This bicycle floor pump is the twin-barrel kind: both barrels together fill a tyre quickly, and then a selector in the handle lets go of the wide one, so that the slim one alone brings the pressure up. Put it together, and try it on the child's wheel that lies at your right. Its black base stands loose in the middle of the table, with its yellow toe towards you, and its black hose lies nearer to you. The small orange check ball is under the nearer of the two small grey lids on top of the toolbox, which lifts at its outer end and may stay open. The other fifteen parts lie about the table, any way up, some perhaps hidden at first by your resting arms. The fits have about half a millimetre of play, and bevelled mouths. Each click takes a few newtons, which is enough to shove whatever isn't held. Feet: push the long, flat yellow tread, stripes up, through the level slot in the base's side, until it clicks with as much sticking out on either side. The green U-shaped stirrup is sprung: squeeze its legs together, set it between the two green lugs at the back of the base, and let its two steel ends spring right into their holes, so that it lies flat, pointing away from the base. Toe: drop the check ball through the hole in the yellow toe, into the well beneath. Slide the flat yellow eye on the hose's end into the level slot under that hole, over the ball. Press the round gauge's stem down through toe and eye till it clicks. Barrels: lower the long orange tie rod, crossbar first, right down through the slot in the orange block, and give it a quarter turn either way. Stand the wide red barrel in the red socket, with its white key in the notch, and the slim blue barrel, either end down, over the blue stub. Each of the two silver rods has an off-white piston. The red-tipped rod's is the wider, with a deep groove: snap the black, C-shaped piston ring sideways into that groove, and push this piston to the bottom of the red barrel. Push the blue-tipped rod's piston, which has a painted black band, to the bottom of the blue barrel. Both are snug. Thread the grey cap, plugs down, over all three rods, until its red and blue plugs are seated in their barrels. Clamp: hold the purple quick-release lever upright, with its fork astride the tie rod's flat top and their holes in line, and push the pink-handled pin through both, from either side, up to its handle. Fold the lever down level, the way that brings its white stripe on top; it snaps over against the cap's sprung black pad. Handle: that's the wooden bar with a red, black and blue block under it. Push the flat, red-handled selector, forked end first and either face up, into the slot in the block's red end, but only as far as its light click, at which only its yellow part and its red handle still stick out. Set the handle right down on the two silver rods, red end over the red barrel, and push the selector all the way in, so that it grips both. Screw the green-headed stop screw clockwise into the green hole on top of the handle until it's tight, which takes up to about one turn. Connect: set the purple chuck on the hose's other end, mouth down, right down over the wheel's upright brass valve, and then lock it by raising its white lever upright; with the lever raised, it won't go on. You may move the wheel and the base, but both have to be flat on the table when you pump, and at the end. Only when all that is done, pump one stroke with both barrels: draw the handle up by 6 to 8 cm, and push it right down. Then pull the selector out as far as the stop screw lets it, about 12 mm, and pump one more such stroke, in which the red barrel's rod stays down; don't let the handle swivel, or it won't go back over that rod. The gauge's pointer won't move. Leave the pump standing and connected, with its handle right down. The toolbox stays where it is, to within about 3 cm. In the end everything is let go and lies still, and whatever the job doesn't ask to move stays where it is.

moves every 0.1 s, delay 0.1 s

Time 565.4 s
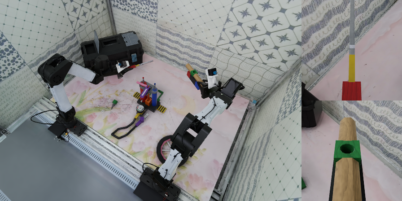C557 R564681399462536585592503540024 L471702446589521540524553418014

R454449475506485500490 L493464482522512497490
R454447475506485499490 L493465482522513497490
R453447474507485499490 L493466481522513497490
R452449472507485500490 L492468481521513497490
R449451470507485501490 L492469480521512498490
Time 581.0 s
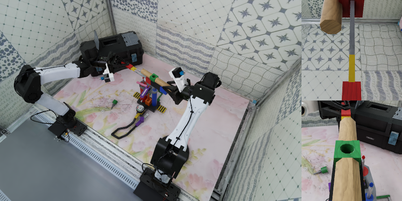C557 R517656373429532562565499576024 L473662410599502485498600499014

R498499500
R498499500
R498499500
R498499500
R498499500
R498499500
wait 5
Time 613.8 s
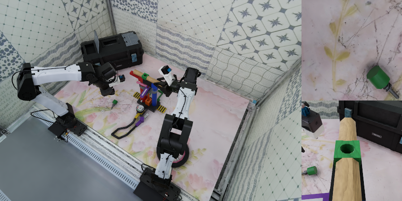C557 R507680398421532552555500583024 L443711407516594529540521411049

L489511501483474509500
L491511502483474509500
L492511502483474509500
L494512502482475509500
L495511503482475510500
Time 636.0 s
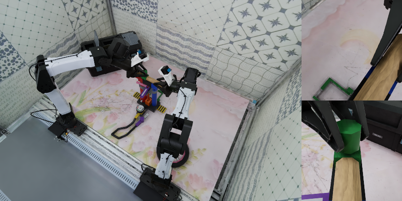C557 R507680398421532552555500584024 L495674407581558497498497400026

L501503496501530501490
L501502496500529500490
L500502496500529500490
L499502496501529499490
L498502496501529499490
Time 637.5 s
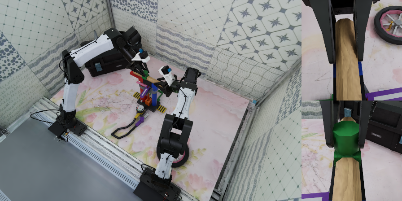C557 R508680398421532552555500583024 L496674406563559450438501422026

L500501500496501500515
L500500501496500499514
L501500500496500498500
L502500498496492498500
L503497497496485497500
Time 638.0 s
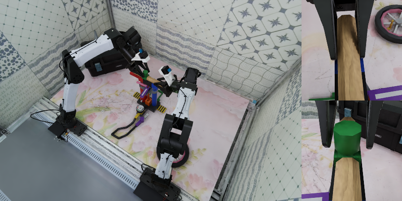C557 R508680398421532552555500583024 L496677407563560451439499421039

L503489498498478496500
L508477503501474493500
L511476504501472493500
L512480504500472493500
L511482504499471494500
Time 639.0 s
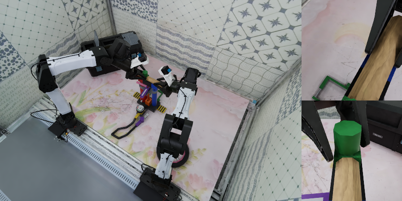C557 R507680397421532552555500584024 L495677407580560501500502400040

L504488505497470495500
L503489505498469495500
L502489505498469495500
L501490505498469495500
L500490505498469495500
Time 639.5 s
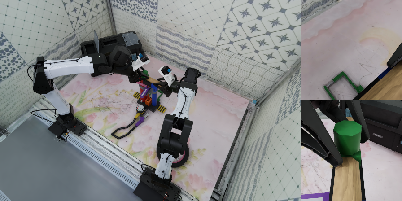C557 R507680397421532552555500584024 L495677408575559529534503406041

L500491505498469495500
L500491506498469495500
L501492507498468496500
L501495510499467497500
L499498510499467498500
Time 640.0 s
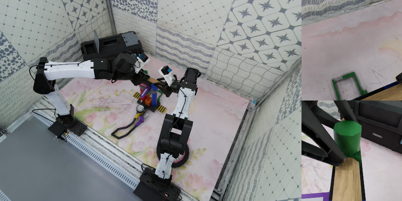C557 R507680397421532552555500584024 L495674407563557552563501423041

L497500508500475498500
L496499507500483498500
L496499506500490498500
L500497505500494498500
L503497503500496499500
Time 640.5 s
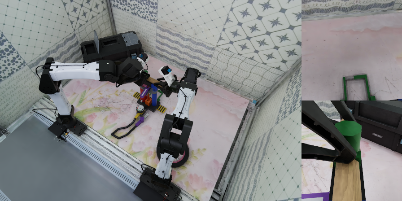C557 R507680397421532552555500584024 L494675408552557563577500436041

L503497502500497499500
L504496502501497499500
L504497502
L505498501
L505498501
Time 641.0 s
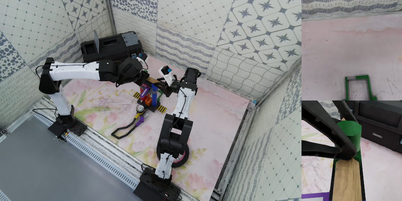C557 R507680397421532552555500584024 L493675409551557564578501437041

L505498501
L505498500
L505498500
L506498500
L506498500
L505498500
L505498500
L506498500
L506498500
L506498500
L506498500
L506498500
L504499500
L502499500
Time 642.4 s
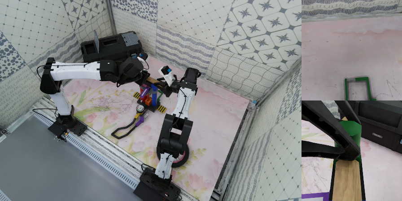C557 R507680397421532552555500584024 L494674409551557565578501438041

hold
L500499500500500499460
L501499500500500499460
L501500500500500499476
L501500500500500499475
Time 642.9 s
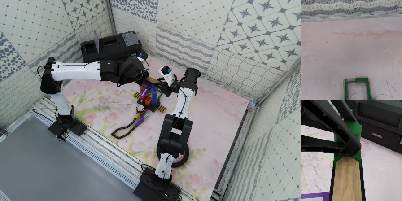C557 R507680397421532552555500584024 L494674409551557565579500438025

L501500500500500499475
hold
L500503499500506500490
L500505498500511501490
L500505498500516501490
L500505496499520502490
L501505495499522503490
L501505495499523503490
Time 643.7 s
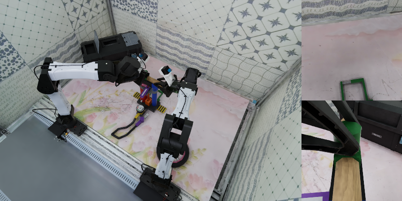C557 R508680397421532552555499583024 L495674409560556558570500428025

L500506495500523503490
L500506494500523502490
L500506494500523502490
L500506494500523502490
L500506494500523502490
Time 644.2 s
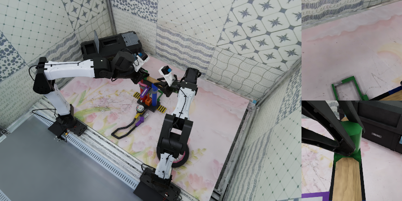C557 R508680398421532552555500583024 L495674409571556542552499414025

L499506494500524502490
L499506493501524502490
L499506493501524501490
L499506493501523501490
L498506493501523501490
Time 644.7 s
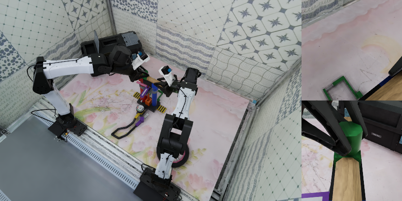C557 R508680398421532552555500583024 L496675408579557524530499405025

L498505493501523501490
L498506493501523501490
L499505493501523501490
L499505493500523501490
L499505494500523502490
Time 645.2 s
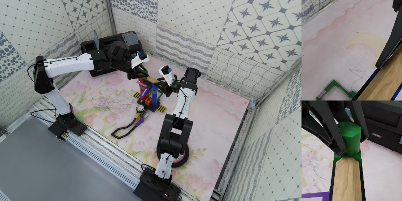C557 R508680398421532552555499583024 L496675408583556506507499400025

L498505494500523501490
L498505494500523501490
L497505494501523501490
L497504495501522501490
L497504495501522500490
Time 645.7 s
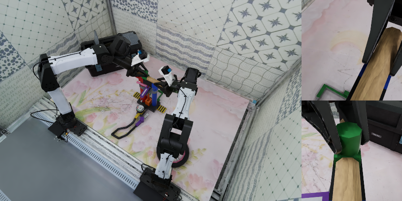C557 R508680398421532552555499583024 L496675407581557486484499401025

L497504495500522500490
L497504495500522499490
L497504495500523499490
L496503495500523499490
L496504495500523499490
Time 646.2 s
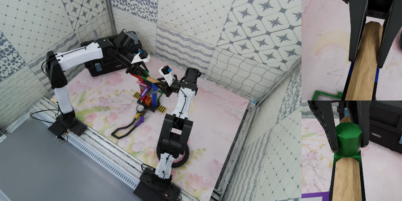C557 R508680398421532553555500583024 L497675407575557467461498408025

L495503495501522498490
L495503495501522498490
L495503495501522498490
L495503496500517498490
L495503496500511497490
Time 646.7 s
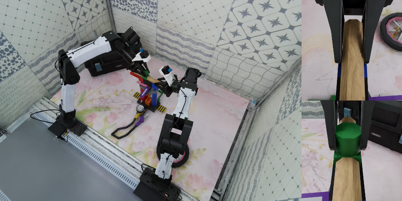C557 R508680398421532553556500583024 L497675406566557451442497419025

L495503497501507498490
L495503497500505498490
L496503497499504499490
L497503497499504499490
L497503497499504499490
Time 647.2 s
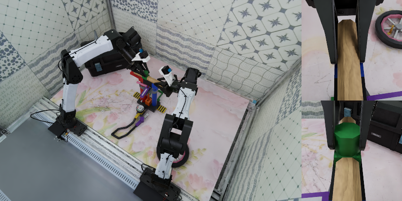C557 R508680398421532552555500583024 L497675406565557450439500421025

L496503498499504499490
L496503498499503499490
L497503498499503499490
L497503498499503499490
L497503498499503499490
L497503498499503499490
L497503498499503499490
L497503497499503499490
L497503498499503500490
L498503498
L498503498
L498503498
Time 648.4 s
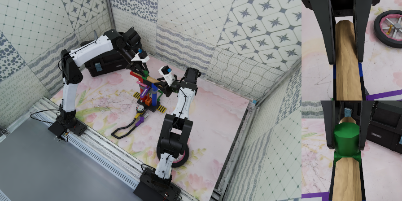C557 R508680398421532552555499583024 L496675406565556449438501422025

L498503498
L498503498
L499503498
L498503498
L498503498
L498503499
L499503499498500501517
L499503499498500501517
L499503498498500501516
L499502498
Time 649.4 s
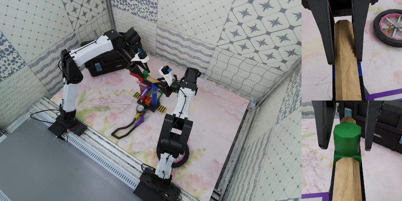C557 R508680398421532552555500583024 L496675406565556448437502423041

L499501499497499502500
hold
L501497500497499500500
L502494501497499498500
L503492501497491498500
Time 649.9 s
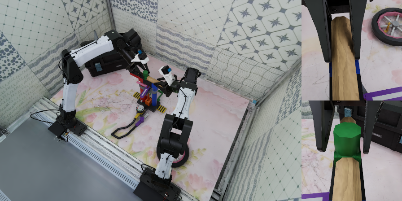C557 R508680398421532552555500583024 L496676405564557448436501423041

L503492500497483497500
L503489500497476497500
L505475504501471494500
L508475506501469495500
L508476506500468495500
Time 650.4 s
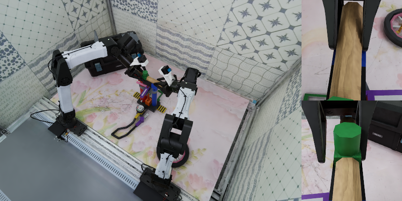C557 R507680397421532552555501583024 L495680405573558463455500411042

L507476506498468494500
R502501501 L505476505497467494500
R502501501 L504477503496467494500
R503501502 L503478502496467495500
R503501502 L503479503495466494500
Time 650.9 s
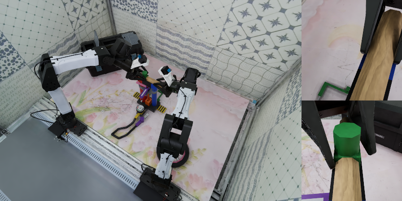C557 R507680397420532551554500584024 L495679407581558492486506401045

R504501502499503499490 L503480505493464493500
R503501503499503499490 L503481506492463492500
R503501503499503499490 L503483506491462491500
R503501502 L502485507492462491500
R502501502 L499487508494463492500
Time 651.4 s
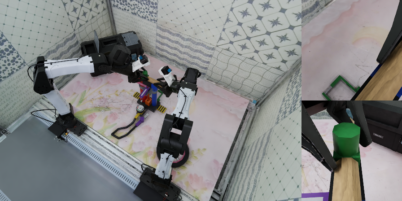C557 R507680397421532552555500584024 L496677407579558521521508402045

L499488508494463491500
L498489507495464491500
L499490507496464492500
L499491507496465492500
L499492507496465493500
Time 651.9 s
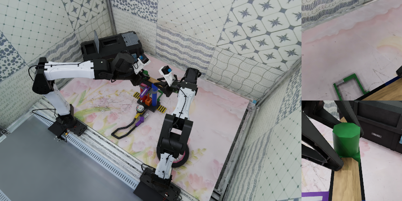C557 R508680398421532553556500583024 L496676407567556548555506417043

L496493508497465493500
L496494508498473494500
L496494507499481493500
L496495507499488494500
L496495506499491495500
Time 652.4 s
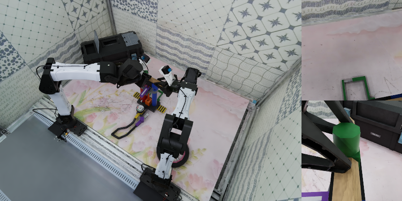C557 R508680398421532553556500583024 L496675407555556563573504432043

L497495505499493495500
L497495505499494496500
L498495505500494496500
L498495505500494496500
L498495504500494496500
L498495505500494496500
L498495505500494496500
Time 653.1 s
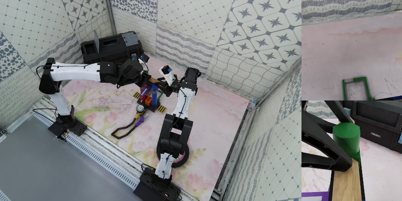C557 R508680398421532553556500583024 L495675408554556563574504433043

L498495504499495496500
L498495504499495496500
L498495504499495496500
L499495503499495496500
L499495503499495496500
L499495503500495496500
L499495503500496497500
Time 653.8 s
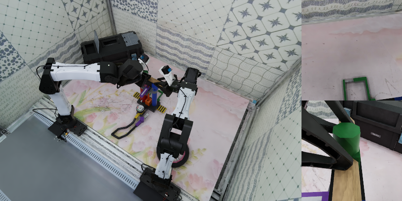C557 R508680398421532553556500583024 L495675408553556564575503434043

L499495503500496497500
L500495503500496497500
L499495503500496497500
L500495503500497497500
L500495503500497497500
L500495502500497497500
L500495502500497497500
L500495502500497497500
L500495502500497497500
L500495502500497497500
L500495502500497497500
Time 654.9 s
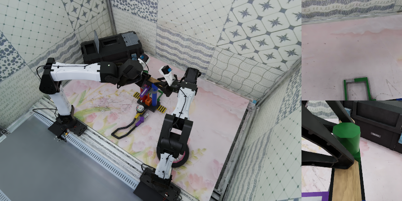C557 R508680398421532553556500583024 L495675408553555565576502436043

L500495502500498497500
L500495501
L501495501
L501495501
L501495501
L501495500
L501495500
L501495501
L501495500
L501495500
L501495500
L501495500
L501496500
L501495500
L501496500
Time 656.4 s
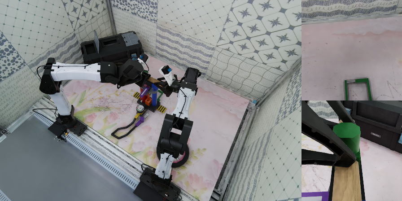C557 R508680398421532553556500583024 L495675409552555565578502437043

L501496500
L501496500
L501496500
L501496500
L501496500
L501496500
L501496500
L500496500
L500497500
L500497500
L500497500500500499460
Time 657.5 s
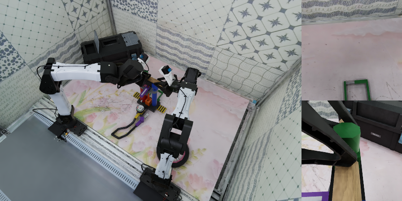C557 R508680398421532553556500583024 L495675409552555565578501437043

L500497500500500499460
L500497500500500499475
L500498499500501499475
L500498499500501499475
L500498499
L500498499
L500498499
L500498499
L500498499
L500498499
L500498499
L501498499
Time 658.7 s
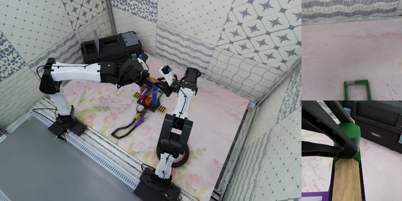C557 R508680398421532553556500583024 L495675409552554566578501437026

L501498500
L501498499
L501498500
L500498500
L501498500
L501498500
L501498500
L501498500
L501498500
L501498499
L500498500
L501498500
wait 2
L500501499500503501490
L500504499499506502490
L500507499499509502490
L500507498499512502490
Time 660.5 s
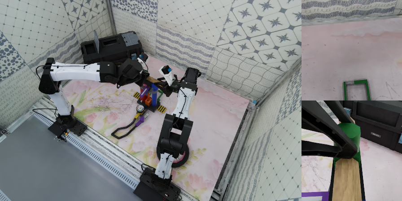C557 R508680398421532553556500583024 L495675409555554564575501434026

L500507497499514502490
L501507496500515503490
L501507496500516503490
L501507496500516504490
L501508496500517504490
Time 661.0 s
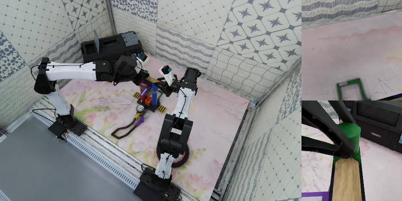C557 R508680398421532553556500583024 L495675409565554553564499423026

L501508496500517504490
L501508496500517504490
L501508496501517504490
L501508496501518504490
L500500500500500500490
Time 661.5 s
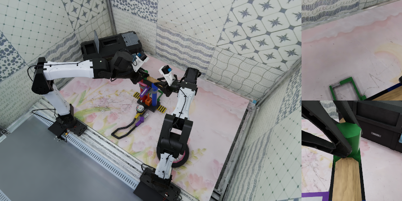C557 R508680398421532553556501583024 L495675409573554541550498413026

L500500500500500500490
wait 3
L499503501499501501490
L498506500499503502490
L498508499499505503490
L498508499499508503490
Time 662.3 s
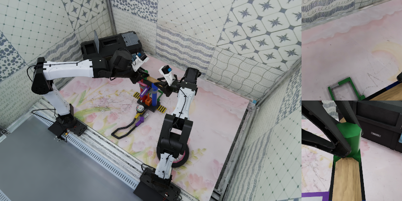C557 R508680398421532553556501583024 L495675409574555540549498413026

L498508498499510503490
L498508498499512503490
L498508497499513503490
L500500500500500500490
R499501498 L500500500500500500490
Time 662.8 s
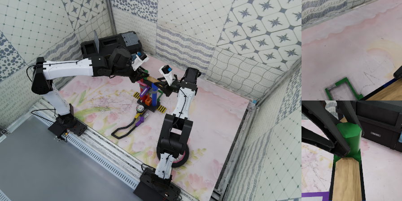C557 R508680398422532553557502582024 L496675409577555534542497409026

R499501498
R500501498
R499499499501499500490
R499497500
R499497500501499500525 L500500501500500500521
R499497500501499500525 L500500500500500500521
R499497500501499501521 L500500500500500500518
R499494500503498501500
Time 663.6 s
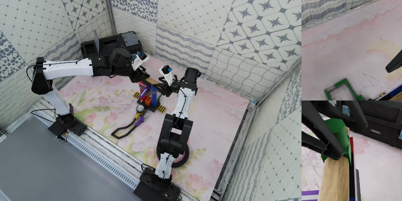C557 R508681398422534553557504582047 L496674409577554534542497409045

R499494500504498501500 L499503500
R499494500504498500500 L498503500
R499494500504498500500 L498504500
R499494500504498500500 L499504499
R499494500504498500500 L499504499
R499494501504498500500 L499504499
R499494500504498500500 L498504500
R499494501504498500500 L498504500
R499494501504498500500 L498504500
R499494501504498500500 L499504500
R499494500504498500500 L499504500
R499494500504498500500 L499504499
R499494501504498500500 L499504499
R499494501504498500500 L499504499
R499494500504498500500 L499504500
R499494501504498500500 L498504500
R499494501504498500500 L498504500
R499494501504498500500 L499504499
R499494501504498500500 L499504499
R499494501504498500500 L499504500
R499494501504498500500 L498504500
R499494501504498500500 L499504500
R499494501504498500500 L499504499
R499494501504498500500 L499504500
R499494501504498500500 L499504500
R499494501504498500500 L499504500
R499494501504498500500 L499504499
R499481500504498500500 L488496493
R499468500504498500500 L477489488
R508461493505498500500 L465489482
R517454486508497501500 L459493477499498502500
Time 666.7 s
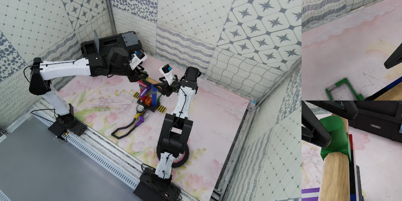C557 R509681398424539552559509580047 L491670407578552534542497409045

R514452484511495502500 L468504480498498504500
R518454481511496503500 L472519481498496505500
R516458478510495505500 L473531481498495506500
R517459476510495506500 L469538477498494506500
R512462477507498508516 L471533477498493504500
